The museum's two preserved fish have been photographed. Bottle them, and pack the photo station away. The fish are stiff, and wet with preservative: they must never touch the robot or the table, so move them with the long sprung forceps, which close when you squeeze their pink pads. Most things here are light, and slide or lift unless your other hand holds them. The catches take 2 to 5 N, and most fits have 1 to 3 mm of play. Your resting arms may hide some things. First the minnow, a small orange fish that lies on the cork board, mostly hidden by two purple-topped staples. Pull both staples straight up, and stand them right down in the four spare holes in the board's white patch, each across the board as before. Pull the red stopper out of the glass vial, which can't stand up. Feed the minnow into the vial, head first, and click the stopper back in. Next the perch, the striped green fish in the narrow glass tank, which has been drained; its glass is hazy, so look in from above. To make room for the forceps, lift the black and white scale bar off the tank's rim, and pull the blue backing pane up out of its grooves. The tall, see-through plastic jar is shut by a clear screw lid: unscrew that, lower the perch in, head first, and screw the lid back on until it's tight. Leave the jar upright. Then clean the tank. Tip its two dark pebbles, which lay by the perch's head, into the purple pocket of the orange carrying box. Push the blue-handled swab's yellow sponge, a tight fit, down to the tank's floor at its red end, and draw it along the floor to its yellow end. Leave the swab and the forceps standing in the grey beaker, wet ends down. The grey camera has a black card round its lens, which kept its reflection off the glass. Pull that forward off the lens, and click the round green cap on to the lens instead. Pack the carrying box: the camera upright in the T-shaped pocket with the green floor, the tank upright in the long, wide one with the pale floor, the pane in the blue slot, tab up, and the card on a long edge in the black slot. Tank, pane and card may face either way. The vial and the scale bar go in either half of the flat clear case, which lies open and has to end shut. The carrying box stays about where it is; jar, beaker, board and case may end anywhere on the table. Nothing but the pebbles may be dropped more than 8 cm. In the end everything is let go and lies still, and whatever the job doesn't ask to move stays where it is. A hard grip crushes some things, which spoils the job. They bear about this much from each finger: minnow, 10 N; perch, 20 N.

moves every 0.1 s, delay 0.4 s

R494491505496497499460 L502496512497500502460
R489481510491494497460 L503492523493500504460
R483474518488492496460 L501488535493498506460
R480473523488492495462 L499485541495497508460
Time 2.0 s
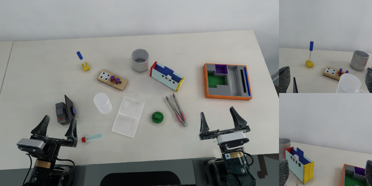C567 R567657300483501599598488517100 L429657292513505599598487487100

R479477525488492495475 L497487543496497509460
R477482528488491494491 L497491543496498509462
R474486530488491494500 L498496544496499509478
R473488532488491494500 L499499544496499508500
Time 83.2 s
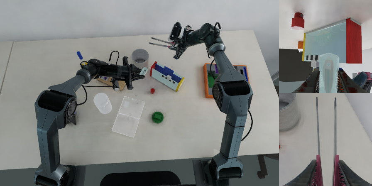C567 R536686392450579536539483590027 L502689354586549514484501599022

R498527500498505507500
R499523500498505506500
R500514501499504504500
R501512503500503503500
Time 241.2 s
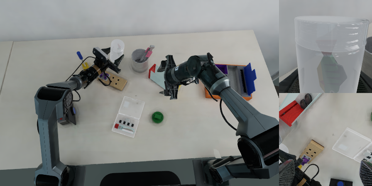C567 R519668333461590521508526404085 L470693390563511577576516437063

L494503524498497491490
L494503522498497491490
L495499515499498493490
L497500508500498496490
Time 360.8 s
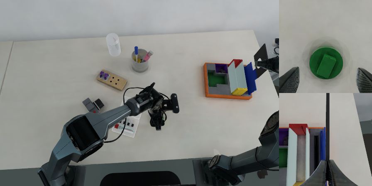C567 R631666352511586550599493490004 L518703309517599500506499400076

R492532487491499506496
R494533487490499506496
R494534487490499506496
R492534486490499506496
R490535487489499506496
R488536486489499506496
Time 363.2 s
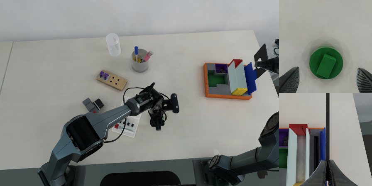C567 R631666352511585551599493490004 L518703309517599500506499400076

R487552478484498510496
R500500500500500500496
R500500500
R499508497
R499508497
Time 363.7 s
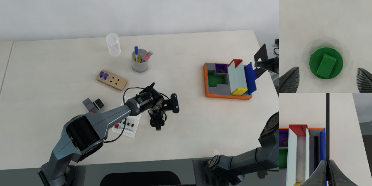C567 R631666352512585551599492490004 L518703309517599500506499400076

R498510495496500502496
R497512493494500503496
R495516490493500504496
R493521488491499505496
R491525486490499506496
R490529483488499507496
R489533481487499508496
R487537479486499509496
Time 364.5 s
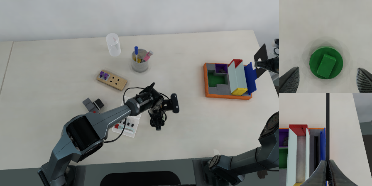C567 R631666352511585551599493490004 L518703309517599500506499400076

R486541476484498510496
R485546474482498511496
R483550472481498512496
R481553470479498513496
R481553470479498513496
R481556468479498513496
R480558467478498514496
R479559466477498514496
R479559466477498514496
R479561466477497514496
R479561466478497514496
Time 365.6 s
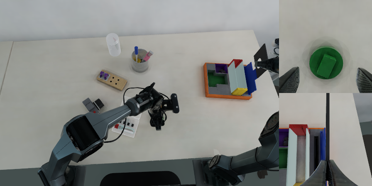C567 R631666352511585551599493490004 L518703309517599500506499400076

R479562466478497514496
R479562466478498514496
R479561466478498513496
R479561466478498513496
R479561466478498514496
R479561466478497514496
R479561466478497513496
R479561466478498513496
R479561466478498514496
R479561466478498514496
R479561466478498513496
R479561466478498513496
R479561466478498514496
R479561466478497513496
R500500500500500500496
hold
R498512496497500502496
R498513495496500502496
R497506496496500502496
R495500496496500502496
R490499495495498506496
R485498494496497511496
R484505493495497510496
R486513492494498508496
R490521490492498505496
R491525488491499503496
R491529485490499503496
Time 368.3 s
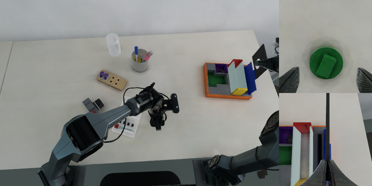C567 R629665352506587549600498492004 L518703309517599500506499400076

R493528483490499503496
R494523486492499502496
R495519490494499501496
R496517492495500501496
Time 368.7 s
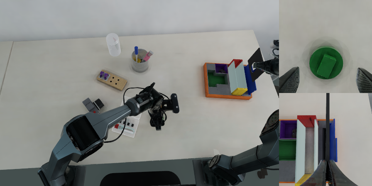C567 R628670350502590544600501493004 L518703309517599500506499400076

R496516494496500501496
R495513494496499501496
R495512495497499501496
R495512496
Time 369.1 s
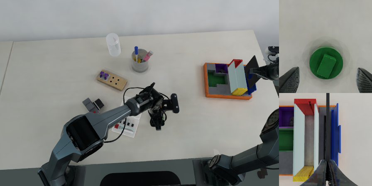C567 R627676346501593538600502493004 L518703309517599500506499400076

R495513497
R495513497
R495510497
R495507497
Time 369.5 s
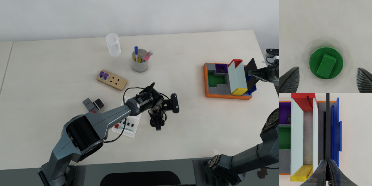C567 R627679345501593536600502493004 L518703309517599500506499400076

R495506497
R495506497
R495505497
R496504497
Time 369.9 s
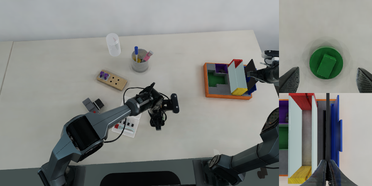C567 R627681345501593536600502493004 L518703309517599500506499400076

R498501499
R498500499
R498500499
R498500499
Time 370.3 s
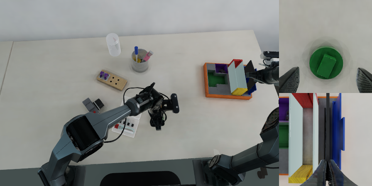C567 R626682345500594535600502493004 L518703309517599500506499400076

R498500499
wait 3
R499502501501500500496
R500505503502500500496
R500507504503500499496
R500507506504500499496
R500505509504501500496
R501504511503501500496
R501502510
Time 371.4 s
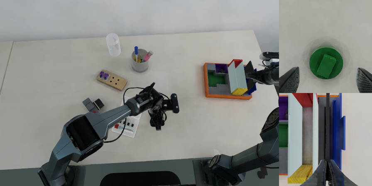C567 R626683345501594535600502493004 L518703309517599500506499400076

R500503508504501500496
R500504506505501500496
R500506504505501500496
R500507502504501500496
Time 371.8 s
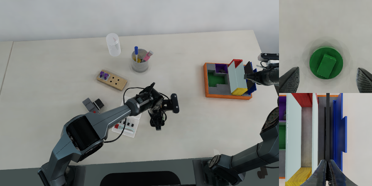C567 R626685345501593536600501494004 L518703309517599500506499400076

R500500500500500500496
R500500500500500500496
hold
hold
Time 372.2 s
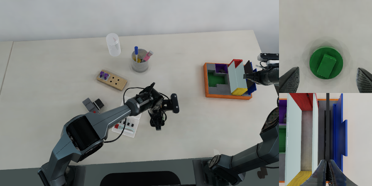C567 R626685346502592540600501494004 L518703309517599500506499400076

R500499502
R501498503
R502497505499500501496
R503497508
R503498507
R502500505502500500496
R501501503
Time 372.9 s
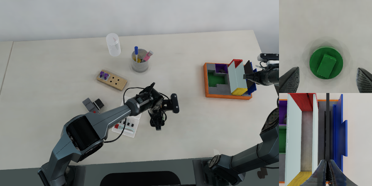C567 R626685347502592540600501494004 L518703309517599500506499400076

R501502502
R501503502503501499496
R501503501504501499496
R501503501504501499496
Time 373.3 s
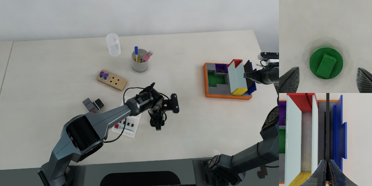C567 R626686347501592538600502493004 L518703309517599500506499400076

R501501501504501500496
R502499501504501500496
R503499500503501500496
R503499500503501500496
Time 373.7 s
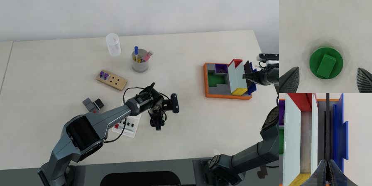C567 R626688347502592540600501494004 L518703309517599500506499400076

R503500501503501500496
R502502499504501499496
R502504497506501499496
R502504497506501499496
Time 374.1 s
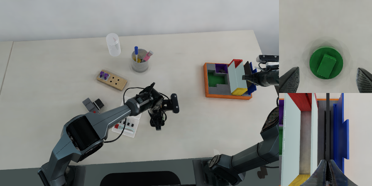C567 R626688347501591541600501494004 L518703309517599500506499400076

R502504497506501499496
R501505496506501499496
R501504497505501499496
R502503498503501500496
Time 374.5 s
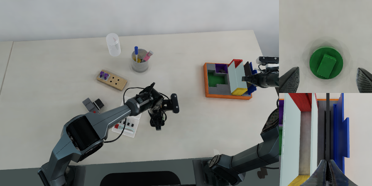C567 R626689346502590544600501494004 L518703309517599501506499400076

R502501499
R502501499
R502501499
hold
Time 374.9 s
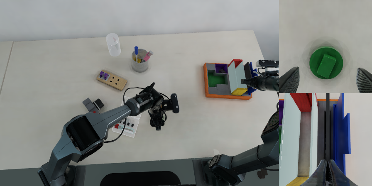C567 R626691345502587549600501494004 L518703309517599501506499400076

hold
hold
hold
L501508501
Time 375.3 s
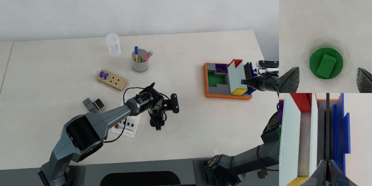C567 R626691345502587550600501494004 L518703309517599501506499400076

L502514501
L502515501
L502515501
L501514500
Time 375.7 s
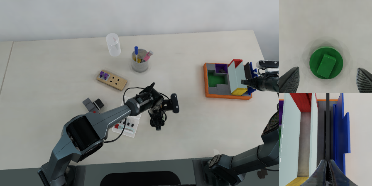C567 R626691345502587550600501494004 L518703309517599500506499400076

L501513500
L500510499
L501509498
L501509498
